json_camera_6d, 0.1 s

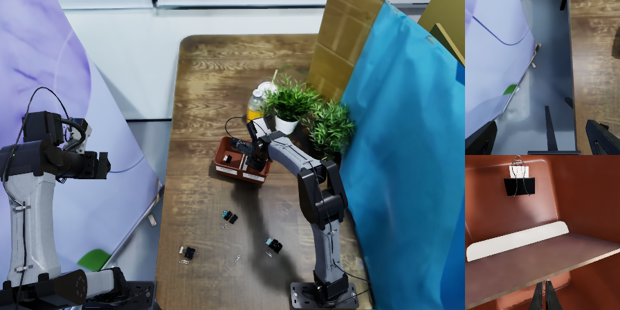R 84 22 1074, -13 24 96, 46 -85 27, 5. L -380 32 753, -1 10 99, 100 1 1, 92. Camera 965, 1 -55 -84
{"right": {"position": [0.084, 0.022, 1.074], "rotation": [-0.879, -0.476, -0.002, 0.458, -0.846, 0.273], "gripper": 0.005}, "left": {"position": [-0.380, 0.032, 0.753], "rotation": [0.011, -0.995, 0.103, 1.000, 0.012, 0.011], "gripper": 0.092}}

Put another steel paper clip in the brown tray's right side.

{"right": {"position": [0.084, 0.024, 1.089], "rotation": [-0.878, -0.479, 0.007, 0.459, -0.837, 0.297], "gripper": 0.000}, "left": {"position": [-0.380, 0.031, 0.753], "rotation": [0.012, -0.995, 0.102, 1.000, 0.013, 0.011], "gripper": 0.092}}
